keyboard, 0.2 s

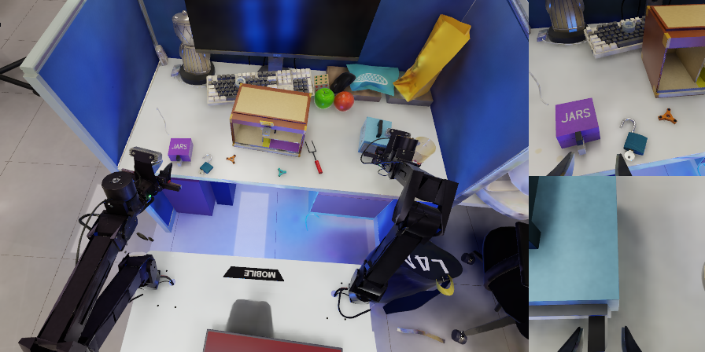R 446 859 559, 18 71 68, 96 2 -28, 22. L -271 708 423, 25 34 91, 96 -1 -27, 27. Camera 908, 2 88 48, 100 -2 0

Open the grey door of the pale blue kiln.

R> r1 x6
